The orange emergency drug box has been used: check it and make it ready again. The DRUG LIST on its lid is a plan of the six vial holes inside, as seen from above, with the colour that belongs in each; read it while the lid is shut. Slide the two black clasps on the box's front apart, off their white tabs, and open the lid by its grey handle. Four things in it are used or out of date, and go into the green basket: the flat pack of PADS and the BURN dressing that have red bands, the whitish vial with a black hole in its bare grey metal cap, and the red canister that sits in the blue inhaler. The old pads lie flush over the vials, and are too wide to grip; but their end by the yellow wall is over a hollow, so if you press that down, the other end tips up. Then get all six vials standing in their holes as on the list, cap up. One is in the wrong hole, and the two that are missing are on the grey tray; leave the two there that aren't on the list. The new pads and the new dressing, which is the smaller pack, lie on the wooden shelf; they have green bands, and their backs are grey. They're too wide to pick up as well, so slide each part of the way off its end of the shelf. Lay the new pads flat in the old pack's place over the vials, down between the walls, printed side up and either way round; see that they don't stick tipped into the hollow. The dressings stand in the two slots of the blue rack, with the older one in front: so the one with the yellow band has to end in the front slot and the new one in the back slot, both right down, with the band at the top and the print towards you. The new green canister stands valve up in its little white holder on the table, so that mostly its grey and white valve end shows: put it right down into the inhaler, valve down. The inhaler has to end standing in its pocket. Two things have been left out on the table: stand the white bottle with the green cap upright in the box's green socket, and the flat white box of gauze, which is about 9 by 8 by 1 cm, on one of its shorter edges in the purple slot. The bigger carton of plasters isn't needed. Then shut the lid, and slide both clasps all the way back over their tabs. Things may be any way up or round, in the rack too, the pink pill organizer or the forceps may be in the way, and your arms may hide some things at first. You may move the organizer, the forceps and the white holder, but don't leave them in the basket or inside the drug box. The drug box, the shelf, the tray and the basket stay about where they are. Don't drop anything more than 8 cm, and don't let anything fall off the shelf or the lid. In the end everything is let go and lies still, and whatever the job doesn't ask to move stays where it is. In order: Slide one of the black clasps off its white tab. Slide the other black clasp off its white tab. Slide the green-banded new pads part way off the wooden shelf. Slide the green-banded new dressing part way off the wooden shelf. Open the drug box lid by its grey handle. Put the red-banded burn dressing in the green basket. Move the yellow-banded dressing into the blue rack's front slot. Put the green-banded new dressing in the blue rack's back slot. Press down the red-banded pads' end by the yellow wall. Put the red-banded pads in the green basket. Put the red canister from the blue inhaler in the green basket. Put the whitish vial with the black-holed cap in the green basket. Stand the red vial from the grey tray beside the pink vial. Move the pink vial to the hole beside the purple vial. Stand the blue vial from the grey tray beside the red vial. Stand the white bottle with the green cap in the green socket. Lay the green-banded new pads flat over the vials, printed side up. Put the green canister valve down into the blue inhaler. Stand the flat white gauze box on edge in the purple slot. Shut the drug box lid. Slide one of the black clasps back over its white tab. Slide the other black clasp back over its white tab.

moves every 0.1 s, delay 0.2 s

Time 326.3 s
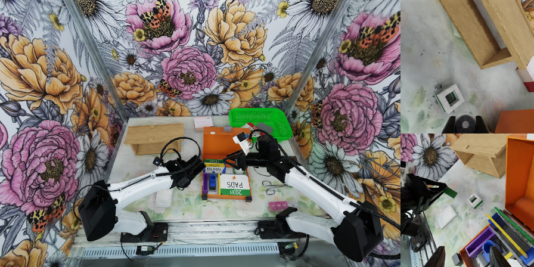C550 R525663352411537526543553573045 L470680353474566570544444570021

R458479504511485527500 L515483500503506471490
R461478503511485527500 L517482501504508471490
R463483503509486525500 L519481502504510472490
R466489503507487523500 L520480502504512473490
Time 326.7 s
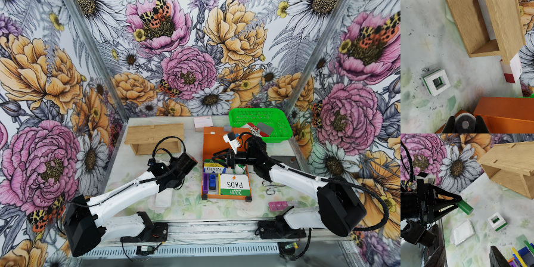C550 R511663355402515514520557580045 L471675353492568573528431567021

R477487500506491518500 L519485502504511480490
R479483500505495512500 L520484502504512481490
R481479499505499508500 L519485502505512483490
R479485500504500505500 L517483503505511482490
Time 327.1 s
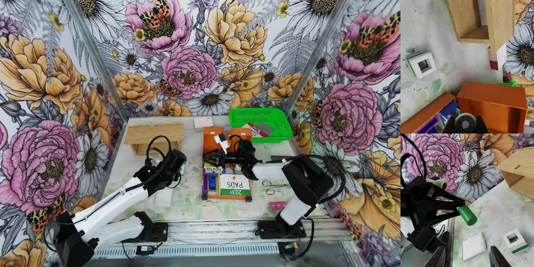C550 R502666356400501504504559580045 L474671353510566574517425564021

R484497503 L516484502506510485490
R491503505 L517482502506511485490
R496502506499503500500 L517481502507512484490
R497499505 L515479502507512484490
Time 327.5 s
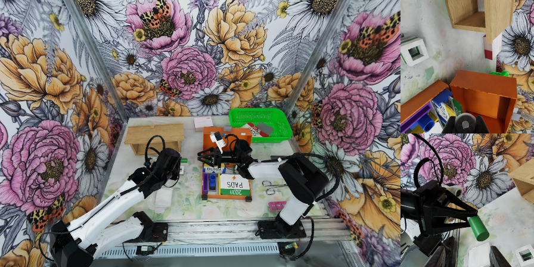C550 R497663354400498501500557582045 L475669353521563574511423563021

R497499504 L516479502508512485490
R498499504 L514480502508511486490
R498499504 L510482503508510487490
R498499504 L506482504508509487490
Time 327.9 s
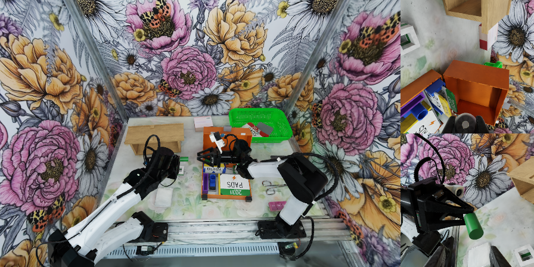C550 R497663355400498501500557582045 L476667354532559574505421561021

R498499503 L507482504508508489490
R499500502 L510483502508508491490
L512484501508508494490
L511485501508506495490
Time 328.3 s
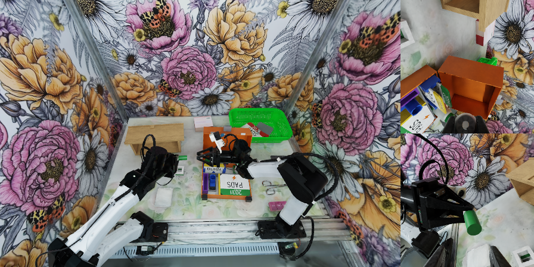C550 R496662355400498503501557582045 L475666355537556574500420560021

L509485502508505496490
L508485502508505496490
L507487502507504496490
L505490502505503497490
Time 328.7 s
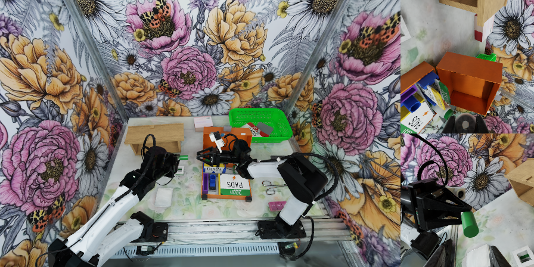C550 R496663355400498503502557582045 L476665354541554574500419559021

L503494502503501498490
L501497501
hold
hold
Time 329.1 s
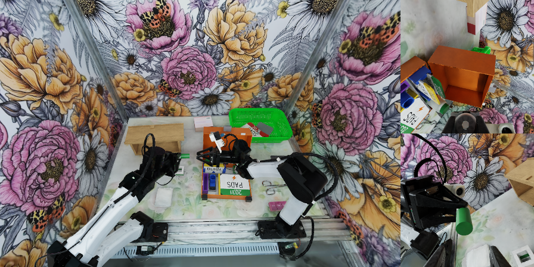C550 R496663356400498503502557582045 L478662355544549575500416555021

hold
hold
R497500500501499501500
R494499500501498502500
R493498499501498503500
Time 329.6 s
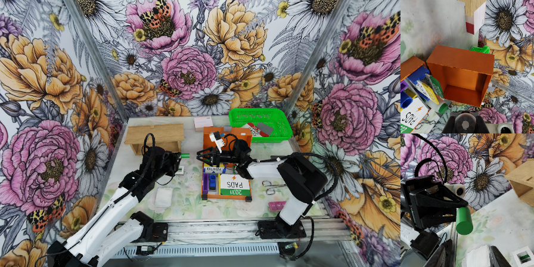C550 R496662356400498503501557582045 L478662355544549575499416554021

R492495499502498503500
R492493499502498504500
R492493500502498504500
R492496500501498503500
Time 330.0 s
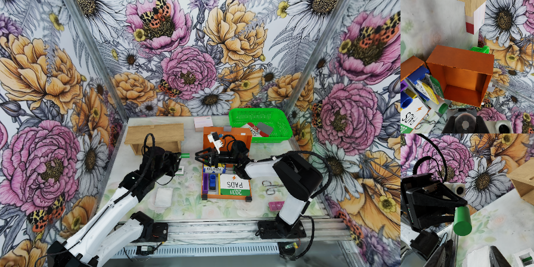C550 R494663355400496501499556583045 L478662355544548575499416554021

R492497500
R492496500501498501500
R492496500
R492496501501498501500
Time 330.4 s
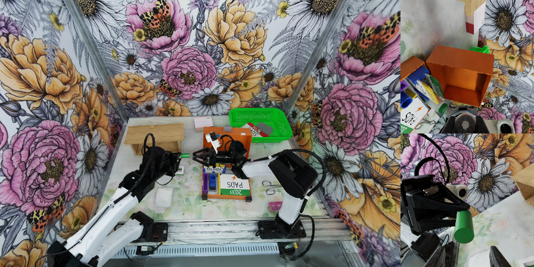C550 R491663355400494499496556583045 L478662355544548575499416554021

R493498500
R492499500
R491499499501498500500
R492498500
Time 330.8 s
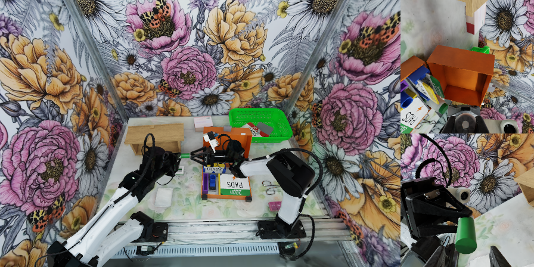C550 R489662355400493498494555583045 L478662355544549575499416555021

R492499501501498500500
R492500501
R492501500
R494501499
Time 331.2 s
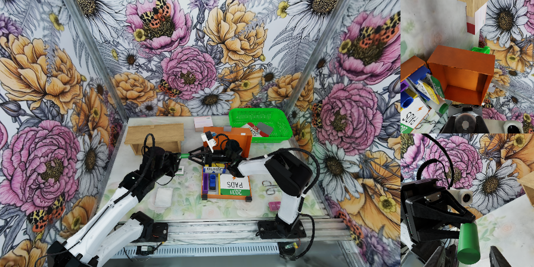C550 R486661355400492496492554584045 L478662355544549575499416555021

R497501500
R499501502
R499502503
R499502502
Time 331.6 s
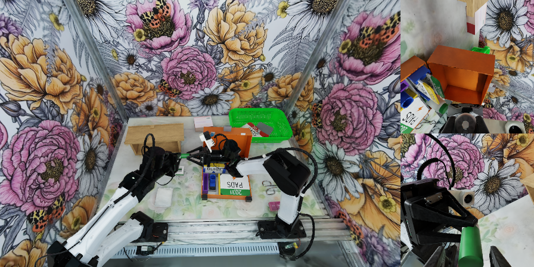C550 R485661354400492495491554584045 L478662355544549575499416555021

R499502502
R500502502
R500501501
hold
hold
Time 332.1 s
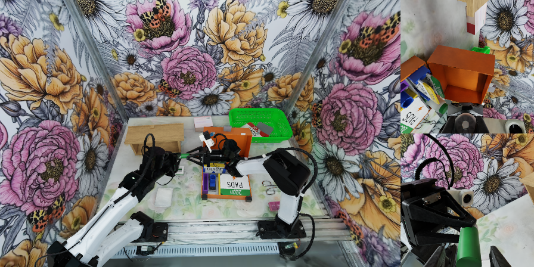C550 R485662354400493495492555583045 L478662355544549575499416555021

hold
hold
R500500501500500501460
R500500501500500501460
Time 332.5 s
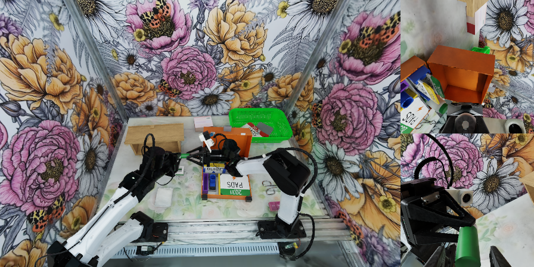C550 R485662355400493495492555583045 L478662355544549575499416555021

R500499501500500501475
R501499500500500501479
R501499500500500501479
R500499500500500500479
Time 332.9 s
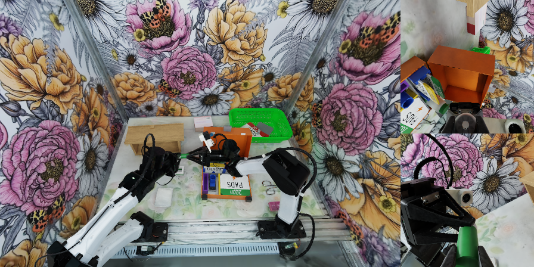C550 R484662355400493495492555583021 L478662355544549575499416555021

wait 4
L500501500499501501540
L499502499499501501540
L493499488497501502540
L487496477496501503537
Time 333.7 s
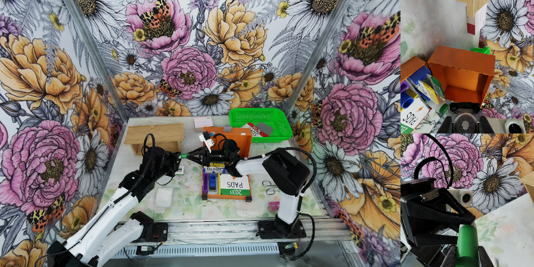C550 R484662355400493495492555583021 L478662355544549575499417555057

L485490470497503502531
L487484469498505502515
R500504499499499498490 L491489479495511505500
R500509499498499496490 L495496487493517509500
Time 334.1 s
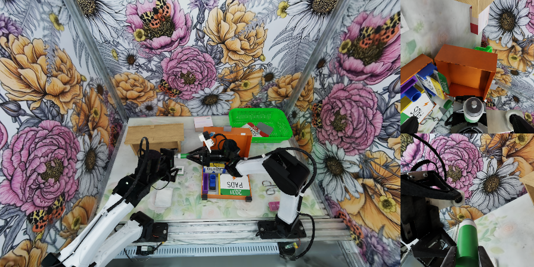C550 R484662355400493495492555583021 L474659347545550574500417555093

R505512497501497489490 L498507492490522513500
R511512494504496483490 L502514491488526514500
R517512491506494478490 L503514489489528514500
R522510489508493476490 L501512489490528513500
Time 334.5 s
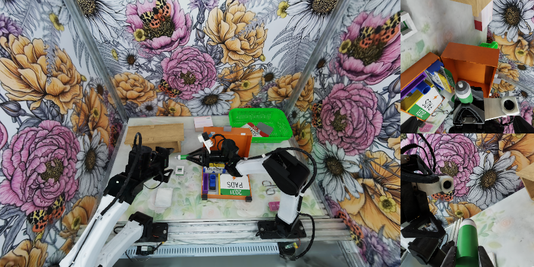C550 R485667355400502495497557582021 L471659346548559564515422561094

R524516487508492474490 L500511490491527513500
R526526484506491471490 L498511490491526512500
R527528483505491470490 L496513491490526512500
R528524484505492471490 L494514491490525512500
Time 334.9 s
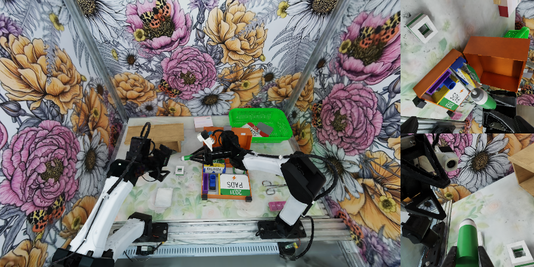C550 R490667354403524492505547588021 L470663347551573545539434564094

R528519486507493472490 L494514491490525512500
R529516487508493473490 L493516491490525512500
R529515488508493474490 L491518491489525513500
R529514487508493474490 L489520492489524513500
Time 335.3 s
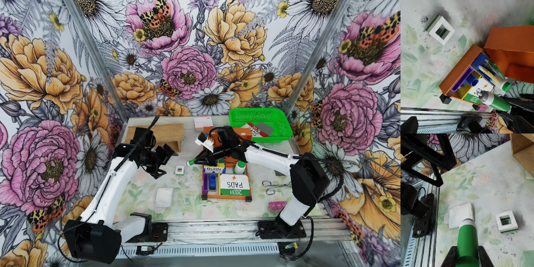C550 R495672353414549490511538592021 L468668347549583526560446559094

R529515487507493473490 L487522492489524514500
R528516488507494473490 L485524493489523514500
R526517487506493473490 L483526493489523514500
R526521487505494472490 L482527494489523514500
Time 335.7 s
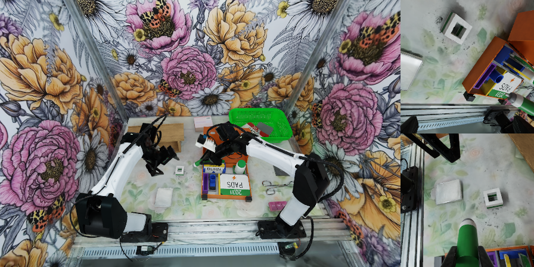C550 R502672353428569494514524596021 L465675347542590506578460549094

R526522489505494471490 L480529493489524514500
R527522490505495471490 L479531494489524514500
R527521490505495471490 L478535494489524515500
R528519490505495471490 L477537495489524515500
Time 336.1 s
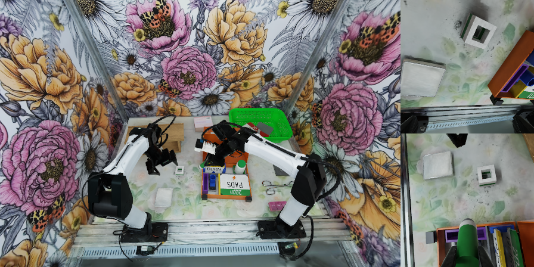C550 R508675352447584498513511599021 L461685348530595490591475534094

R527518491505495472490 L478540495489522514500
R526517492504496474490 L479540495489520512500
R523515492502497479490 L484534493491517510500
R519513493502497481490 L489528488492511507500
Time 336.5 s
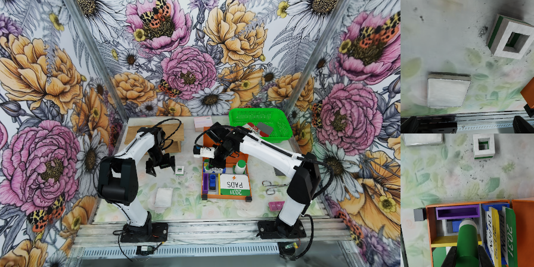C550 R513678351468595504510499599021 L455697349515596478598489517094

R515512493502497483490 L493523484494507504500
R511511494502497485490 L496521482494504502500
R510510493501497487490 L497518484494503501500
R510513494499498491490 L498510488495502501500
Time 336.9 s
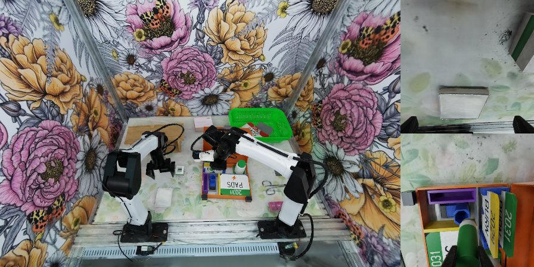C550 R516680350482598509507492599021 L453705347509596474599494510094

R508514494498499493490 L498505490495502501500
R507516493497499495490 L498503489494502501500
R507519492496499495490 L498502487493502502500
R506520491495499495490 L498502486492502502500
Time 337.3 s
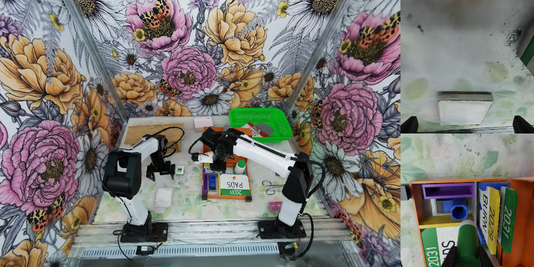C550 R517681351486598512506489599021 L453707347509596475599493509094

R505519491496499496490 L498501485492501502500
R504517492496499496490 L497501485492501502500
R505516491496499496490 L497501485492501502500
R504512492496499497490 L497501485492501502500
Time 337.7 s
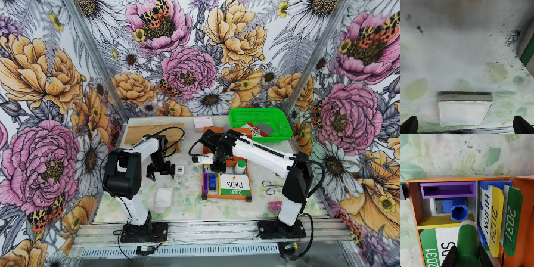C550 R518683350488599511506490599021 L453707347509596475599494509094

R504512492496499496490 L497501485492501502500
R505511492496499496490 L497501485492501502500
R505511491496499496490 L498501486493501501500
R505510492496499497490 L498501489494501501500
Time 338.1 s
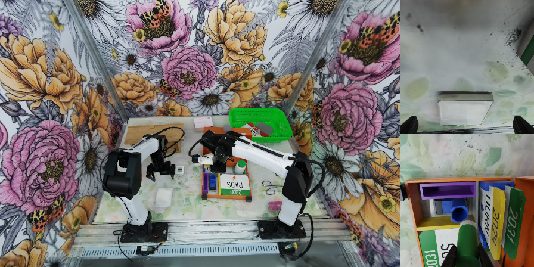C550 R517684350487599511506490599021 L452707346508596473599494509094

R504508494497499497490 L499500493496501501500
R502504496 L500500496
R501501497
R501500498
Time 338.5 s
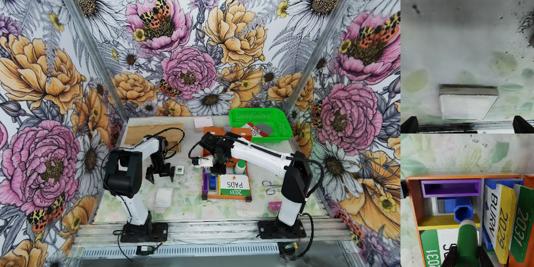C550 R518686349490599509505492600021 L452707343507594467600496508094

hold
hold
hold
R499502498
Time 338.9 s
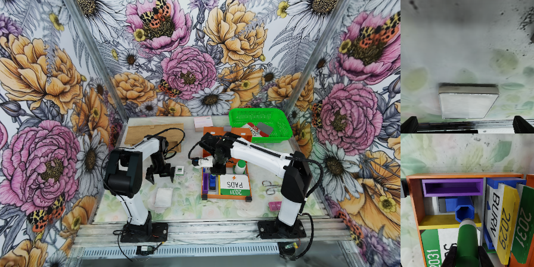C550 R519687348491599508504492600021 L452707342507594467600496508094

R498504497498499499490
R497503497
R496504499
R496505500
R496502501
R497501501
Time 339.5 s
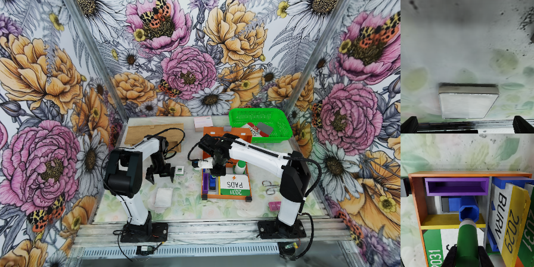C550 R519688347492600506503494600021 L452707342507594467600496508094

R497501501
R497501501
R497501501
R497501501
R497501501
R498501501
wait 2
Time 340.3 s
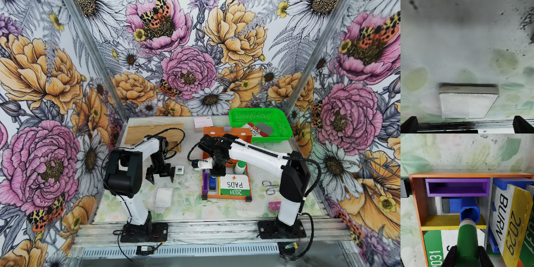C550 R518689347492599506503494600021 L452707342507594467600496508094

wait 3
R500500501
R500501501499500499490
R499501502
R499500503
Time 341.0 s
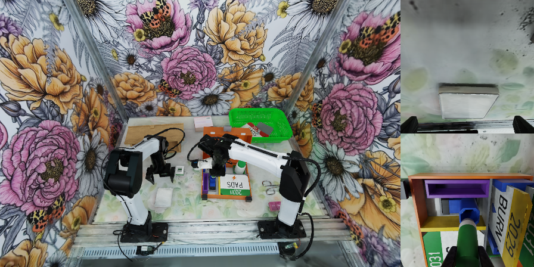C550 R518689347492600506503494600021 L452707343507594467600496508094

R498498503
R498497504501501500490
R498498504
R497499504500501500490
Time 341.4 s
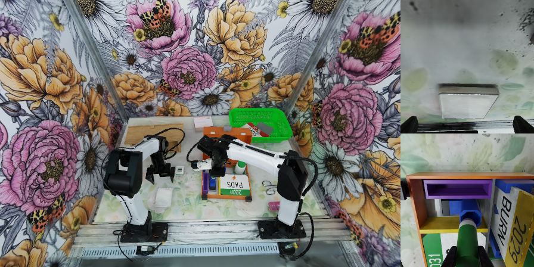C550 R518691347494600505503495600021 L452707343507594467600496508094

R497500504
R497500504500500500490
R497501504
R497502504500500499490
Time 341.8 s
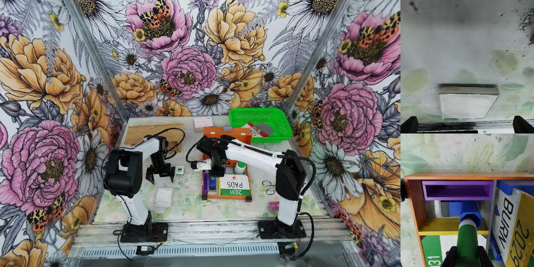C550 R518693348495600504503496600021 L452707343507594467600496508094

R497503504499501499490
R497502504
R498503503499500499490
R499504502499500498490
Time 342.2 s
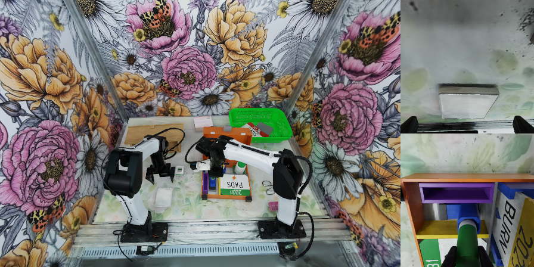C550 R517695348496600503503497600021 L452707343507594467600496508094

R499504502
R498503502499501499490
R498502503499500499490
R498502503
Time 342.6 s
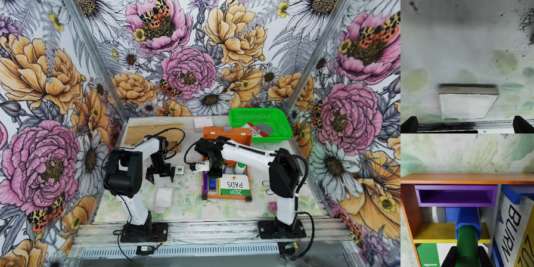C550 R517697348498600501503499600021 L452707343507594467600496508094

R498503502499500499490
R498502502499500499490
R498503503499501499490
R498503502499500498490
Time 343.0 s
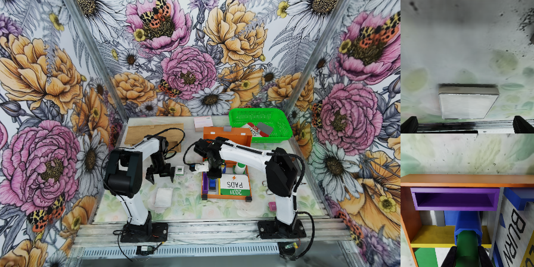C550 R517700348500600500503500600021 L452707343507594467600496508094

R498503502
R498503502499500499490
R499502502
R499501502
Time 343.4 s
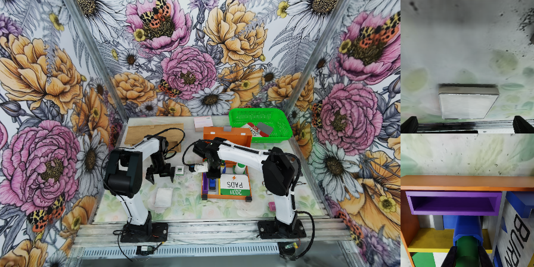C550 R517701349502600499503501600021 L452707343507594467600496508094

R499501502
R499501502
R499501502
R499501502
R499501502
R499501501
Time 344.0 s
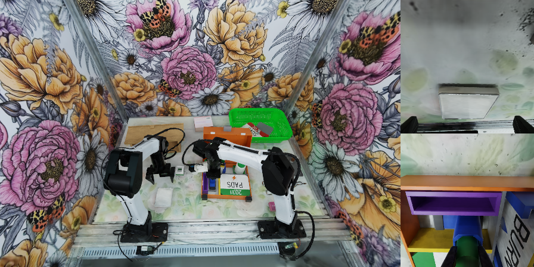C550 R517701349502600499503501600021 L452707343507594467600496508094

R499501501
R499501501
R499501501
R500500500
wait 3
R502500499499500499514 L504501496506505500500
R503500498499500499513 L509502492512510500500
R505487496498500498512 L508502491510509500500
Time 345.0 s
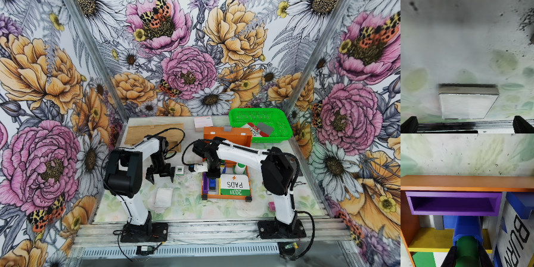C550 R517701349503600498503502600022 L452707343506595469600496508094

R507472495498500497500 L504501495505506500500
R506457497499500498500 L500504502
R506452499500500499500 L498505500
R520456502500507501500 L498505499
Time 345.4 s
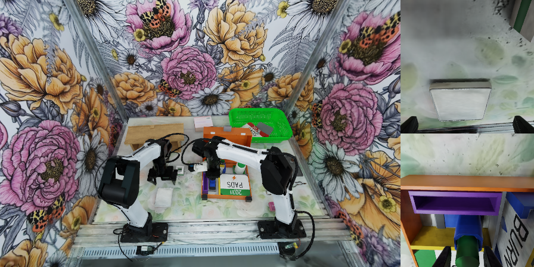C550 R515697349502600498503502600033 L455706340505597477600495499094

R532460506501513503500 L498505499
R534467506501514503500 L498505499
R537463507503516505500 L498505499
R538464505503517506500 L498505499
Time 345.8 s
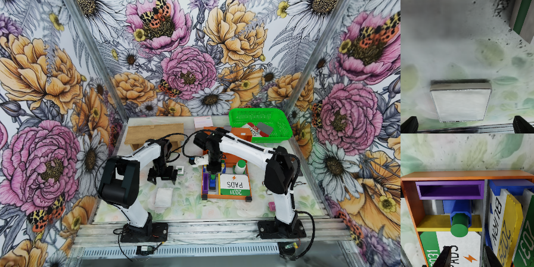C550 R520689353500600498511502599033 L455706340504597477600495499094

R536470503502516506500 L498505498
R539470505503519506500 L499504498
R540471506504520507500 L499502498
R532474503504516506500
